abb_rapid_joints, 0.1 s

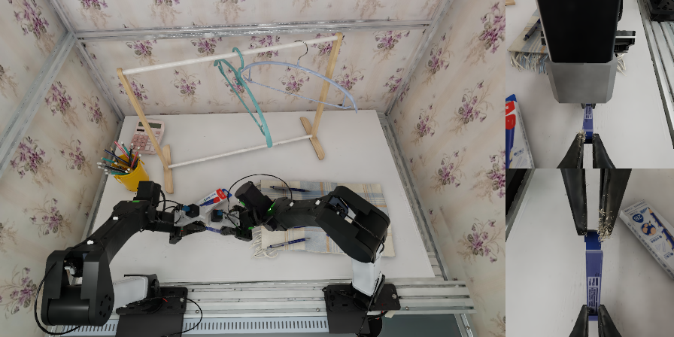R joints 53 110 55 5 -31 -30, 197 100 49, -7 75 -66, 100 9 -1, 10. L joints -1 73 33 -41 54 79, 191 163 103, 8 -81 -58, -100 -10 0, 10. Camera -129 -7 923, 54 1 -84, -1 -100 -2
T_ROB_R: MoveAbsJ [52.8,109.8,55.4,4.5,-30.6,-30.2], vmax, fine, tool0;
T_ROB_R: g_MoveTo 10.0;
T_ROB_L: MoveAbsJ [-1.5,73.2,33.0,-41.3,54.4,78.7], vmax, fine, tool0;
T_ROB_L: g_MoveTo 9.6;

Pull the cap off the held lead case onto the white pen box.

T_ROB_R: g_MoveTo 0.0;
T_ROB_L: MoveAbsJ [-0.2,72.8,34.6,-45.4,54.7,81.4], vmax, fine, tool0;
T_ROB_L: g_MoveTo 4.9;
